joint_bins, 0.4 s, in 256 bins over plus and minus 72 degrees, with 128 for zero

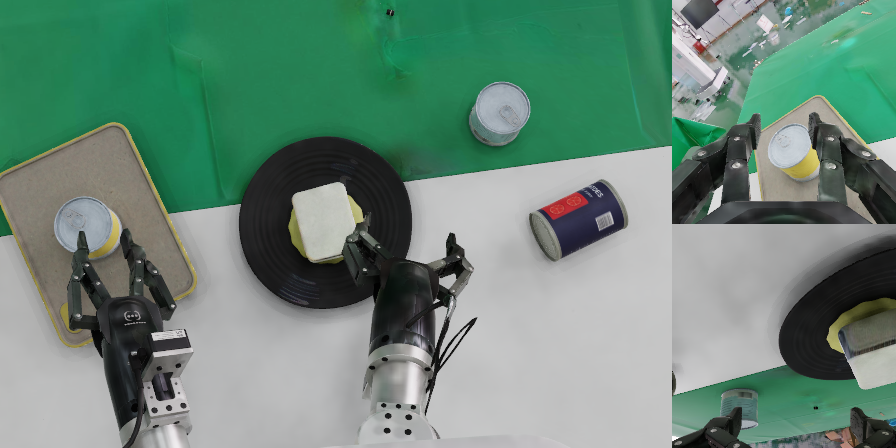R joints 23 9 -162 85 135 77 -166, 395 -97 104, 76 -21 -61, 34 93 11, 103. L joints 13 -9 104 -92 -80 -31 10, 404 272 177, 91 24 -33, 3 -85 -52, 45. Camera 197 23 1196, 19 -2 -98, -13 -99 0

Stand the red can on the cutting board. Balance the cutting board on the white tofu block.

124 127 139 131 129 139 139 221 134 124 136 141 149 111 127 95
